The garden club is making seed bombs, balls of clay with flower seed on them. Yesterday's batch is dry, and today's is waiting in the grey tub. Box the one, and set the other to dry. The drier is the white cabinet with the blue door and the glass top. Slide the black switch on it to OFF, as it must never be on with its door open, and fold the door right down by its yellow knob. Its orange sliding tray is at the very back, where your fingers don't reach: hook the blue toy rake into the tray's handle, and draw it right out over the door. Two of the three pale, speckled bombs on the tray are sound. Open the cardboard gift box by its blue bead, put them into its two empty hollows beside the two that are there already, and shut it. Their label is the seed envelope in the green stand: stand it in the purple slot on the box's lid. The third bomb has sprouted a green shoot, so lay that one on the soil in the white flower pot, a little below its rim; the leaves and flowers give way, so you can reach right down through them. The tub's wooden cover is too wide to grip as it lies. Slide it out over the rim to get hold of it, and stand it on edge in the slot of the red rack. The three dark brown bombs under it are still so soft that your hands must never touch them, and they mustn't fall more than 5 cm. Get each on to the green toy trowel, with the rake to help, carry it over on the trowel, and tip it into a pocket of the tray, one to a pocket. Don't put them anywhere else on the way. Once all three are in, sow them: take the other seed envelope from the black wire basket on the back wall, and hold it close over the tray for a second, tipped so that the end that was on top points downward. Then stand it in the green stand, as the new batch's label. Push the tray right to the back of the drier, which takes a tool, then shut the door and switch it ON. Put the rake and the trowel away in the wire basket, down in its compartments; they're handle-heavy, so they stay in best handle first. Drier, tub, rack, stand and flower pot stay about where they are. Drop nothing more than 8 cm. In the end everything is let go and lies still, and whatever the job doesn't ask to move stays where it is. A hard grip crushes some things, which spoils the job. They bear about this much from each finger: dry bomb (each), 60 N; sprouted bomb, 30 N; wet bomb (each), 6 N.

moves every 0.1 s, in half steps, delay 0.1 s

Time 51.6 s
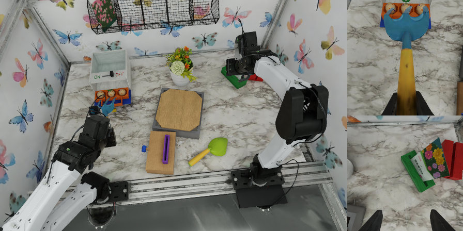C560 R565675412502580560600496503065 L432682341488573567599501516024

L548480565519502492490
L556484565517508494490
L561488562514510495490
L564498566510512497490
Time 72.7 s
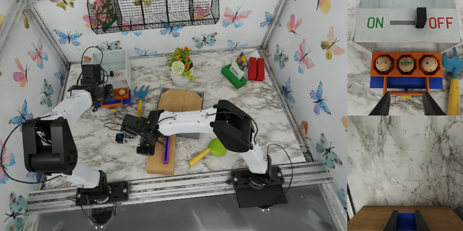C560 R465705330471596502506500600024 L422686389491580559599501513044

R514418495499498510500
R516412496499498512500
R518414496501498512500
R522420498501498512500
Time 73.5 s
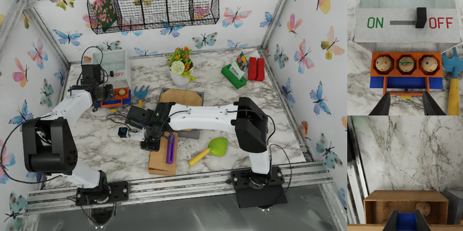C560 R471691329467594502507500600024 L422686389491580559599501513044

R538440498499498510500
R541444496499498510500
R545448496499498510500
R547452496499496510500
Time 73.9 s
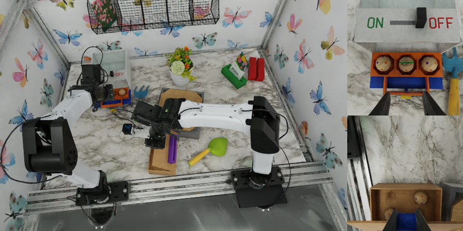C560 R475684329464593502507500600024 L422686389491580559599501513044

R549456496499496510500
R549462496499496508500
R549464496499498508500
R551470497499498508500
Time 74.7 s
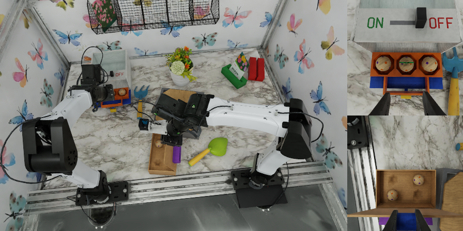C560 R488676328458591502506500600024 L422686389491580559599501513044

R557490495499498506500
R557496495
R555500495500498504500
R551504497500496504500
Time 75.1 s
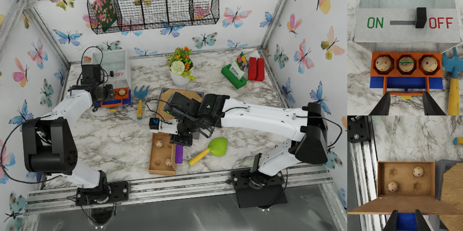C560 R496674328455589502506500600024 L422686389491580559599501513044

R547506496
R541508496500498502500
R534510497
R530510497
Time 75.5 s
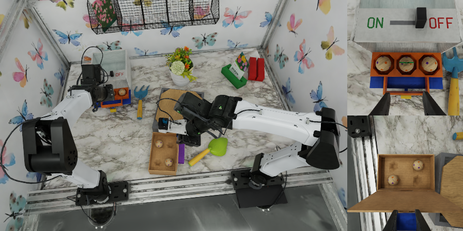C560 R501674327452588502506500600024 L422686389491580559599501513044

R530512499
R530512499
R530514499500500498500
R526512498
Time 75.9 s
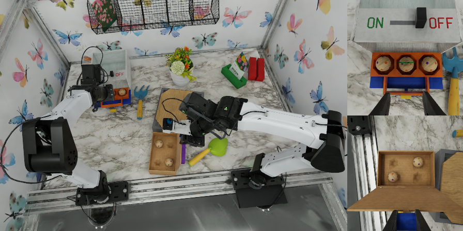C560 R504675327452587502506500600024 L422686389491580559599501513044

R522512498
R516510499
R514510499
R514510499
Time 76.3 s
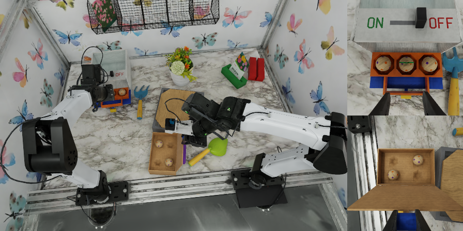C560 R506675327451587502506500600024 L422686389491580559599501513044

R514510499
R514510499
R514510499
R514510499
R512510499
R508508499
R504506498
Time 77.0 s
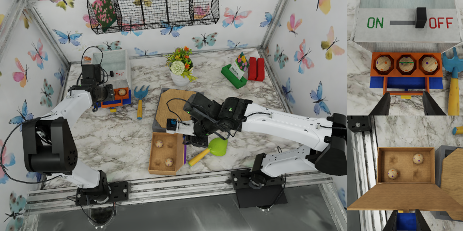C560 R507675327451587502506500600024 L422686389491580559599501513044

R504506498
R504506498
R504506498498500498526
R504506498498500498526
R500502500500500500515
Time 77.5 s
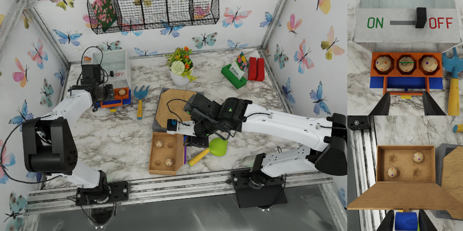C560 R508677327453588502506501600042 L422686389491580559599501513044

R494492503
R492490503
R490488503
R490488503
R490488503
R490488503
R490488503
R510466497500496504500 L515508513498496498500
R529444491496494502500 L531518529494494497500
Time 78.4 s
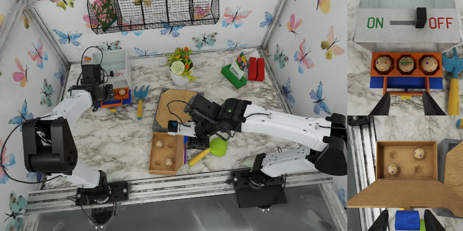C560 R509678327454589502506501600049 L422686389491580559599501514044

R538434485496492502500 L539522536494494497500
R536414497500494518500 L546526540494496499500
R539412508503496530500 L546526540492498501500
R533424513503496532500 L541520538494498501500
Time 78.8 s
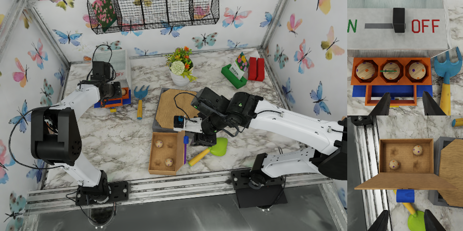C560 R515670328453588502507502600049 L430690395493582557599500512044

R529430517505496537500 L522512522
R526438521504496541500 L500508500496494502500
R517454512503496532500 L493504493496494502500
R517462508503494530500 L491504493496494502500
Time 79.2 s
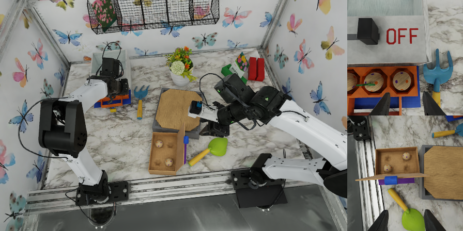C560 R522661334440579508513501599049 L435692400495582557599499510044

R512464505503492530500 L491504493496496504500
R513466511503494528500 L491504493496496504500
R511468509506496523500 L491504493496496504500
R506472505504496518500 L491504493496496504500
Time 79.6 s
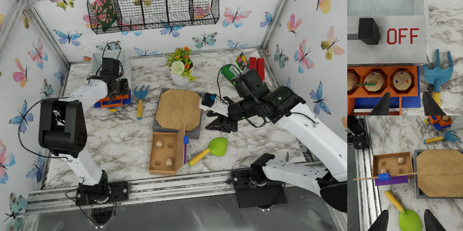C560 R527658337432572510517502599049 L435692400494582557599499511044

R506478505505498514500 L491504493496496502500
R506482505503498512500 L493504493496496502500
R506484503503498512500 L493504493
R506484503503500512500 L493504493
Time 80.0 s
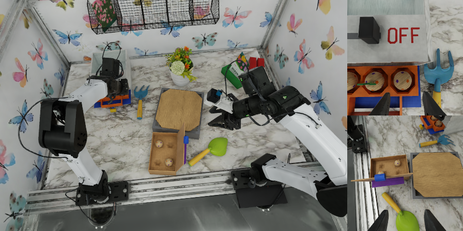C560 R529657340429569513519501598049 L435692400494582556599500511044

R506484501503500510500 L492502495
R504484502503500510500 L492502495
R500484498503498508500 L492502495
R496486496503496508500 L492502495
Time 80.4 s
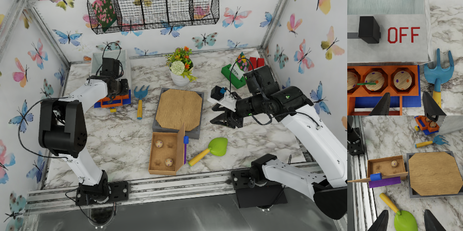C560 R531656342428568516523501597049 L435692400494583556599500511044

R495486491503494508500 L492502495
R495488491501494508500 L494502495
R495488493501494506500 L494502497
R493488493501494506500 L496500500
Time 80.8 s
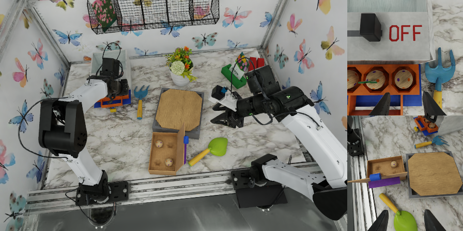C560 R531656342428567516523501597049 L435692399493583555599500512044

R493488491501494506500
R493488493501494506500
R493488493501494506500
R493488493501494506500
R493488493501496506500
R493488493501496506500
R495488493501496506500
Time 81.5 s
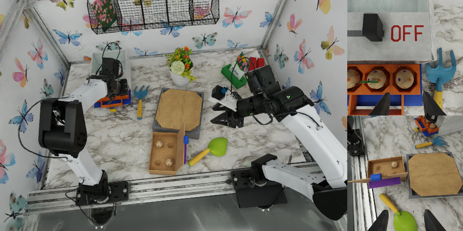C560 R531656342427567516522501597049 L434692399493583555599500512044

R494490495502496504500
R495490493502496504500
R494490495502496504500
R496490496
R496490496
R494490495
R496490496
R496490496
R496490496
R496490496
R496490496
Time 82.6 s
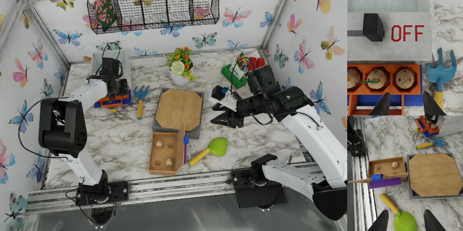C560 R531656341427566515522501598049 L434692399493583555599500512044

R496490496
R496492498
R498492500 L499510510502500500500
R498492500 L498520522506500501500
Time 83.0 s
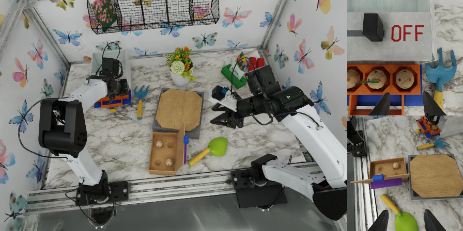C560 R530655341426566514521502598049 L434692399493583555599500512044

R498492500 L498530526
R498494500 L497530528506500501500
R498492500 L498524522506500501500
R498492500 L497520516
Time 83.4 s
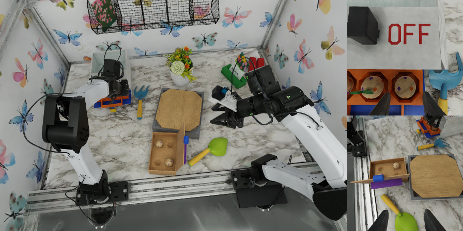C560 R530655341426566514521502598049 L434697402492583555599501513044

R498494500 L497516512
R498492500 L497516508502500500500
R498494500 L498522504
R498494500 L498526500
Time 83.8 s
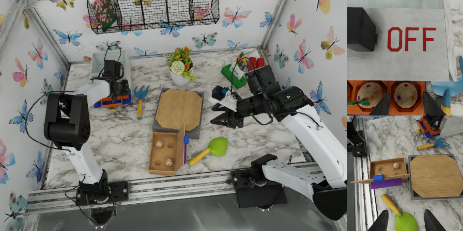C560 R530655341426566514521502598049 L433699403492583556599500514044

R498494500 L500522502
R500494500 L500516500
R498492500 L500514498
R498494500 L500512496
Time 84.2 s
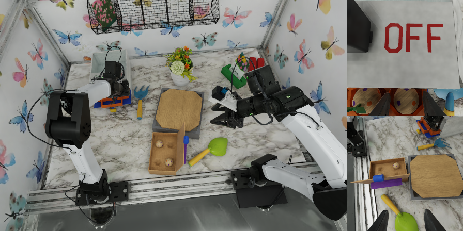C560 R530655341426566514521502598049 L433701404492583555599500514044

R500494500 L501514494
R500494500 L499514494
R500494500 L501514492
R500494500 L501514492
R500494500 L501514492
R500494500 L501514492
R500494500 L501514492
R500494500 L501512494
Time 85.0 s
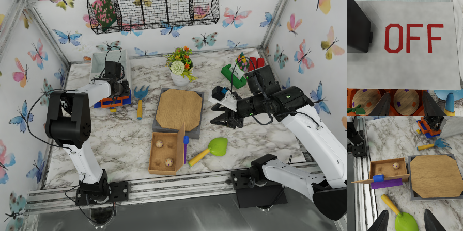C560 R530655341426565514520502598049 L433701404492583556599500514044

R500494500 L500506498
R500494500 L500506496
R500496500 L500506496
R500498502 L500506496
